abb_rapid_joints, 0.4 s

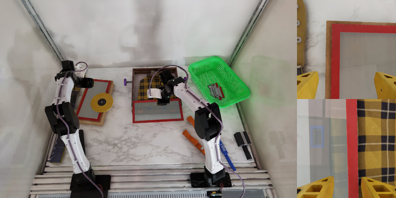R joints 26 125 106 -53 -16 -66, 434 -56 97, 16 37 -91, 98 2 18, 31. L joints 14 131 117 -48 14 18, 555 391 119, 51 -13 -85, -15 -99 5, 60. Camera -104 1 986, 52 0 -85, -2 -100 -1
T_ROB_R: MoveAbsJ [25.9,124.6,106.4,-53.1,-15.6,-66.0], vmax, fine, tool0;
T_ROB_R: g_MoveTo 30.8;
T_ROB_L: MoveAbsJ [14.0,130.6,117.1,-47.5,13.7,17.8], vmax, fine, tool0;
T_ROB_L: g_MoveTo 59.9;

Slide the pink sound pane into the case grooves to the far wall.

T_ROB_R: MoveAbsJ [29.0,112.1,90.1,-43.4,-14.0,-62.5], vmax, fine, tool0;
T_ROB_R: g_MoveTo 31.0;
T_ROB_L: g_MoveTo 60.3;
